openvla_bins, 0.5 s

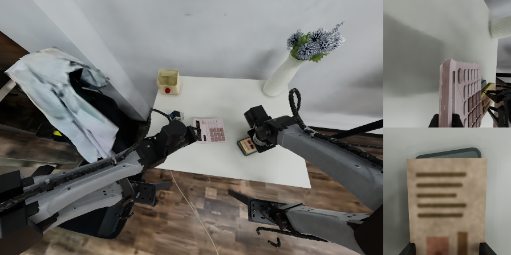R 317 66 567, 38 23 89, 36 85 -38, 57. L 26 17 529, 63 -28 72, 62 -37 -69, 15. Camera 614, -6 -39 -92

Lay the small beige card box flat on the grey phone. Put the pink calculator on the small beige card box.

129 129 131 128 128 128 42 128 128 127 128 129 127 0
